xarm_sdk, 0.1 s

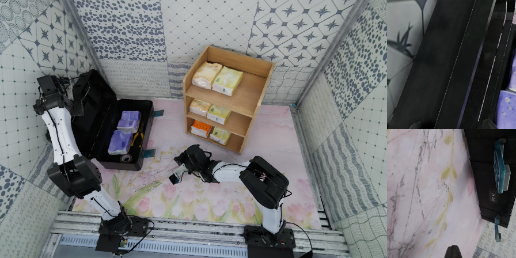R 295 111 75, 42 73 -54, 27 47 84, 0. L 387 545 301, 55 36 -76, 31 -93 -21, 55. Camera -138 0 959, 57 4 -82, 7 -100 0
right.set_servo_cartesian([295.2, 110.8, 74.7, 122.8, 0.1, 149.9])
right.set_gripper_position(0)
left.set_servo_cartesian([387.0, 545.4, 301.0, -164.5, -38.1, 8.9])
left.set_gripper_position(512)

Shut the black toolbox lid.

right.set_servo_cartesian([295.1, 110.9, 74.5, 122.8, 0.1, 149.9])
left.set_servo_cartesian([386.0, 519.8, 272.0, -168.5, -32.6, 9.8])
left.set_gripper_position(513)
